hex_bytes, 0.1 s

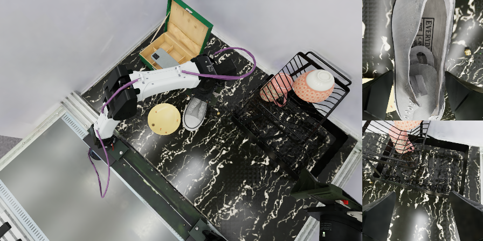R 332 417 -48, 47 34 81, 86 2 -51, 84. L 83 686 267, 11 97 22, 91 -1 -42, 76. Camera 763, 0 97 24, 100 0 0

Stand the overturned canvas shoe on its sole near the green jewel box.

8008008008008008000008AB7D788D83084181E7AD
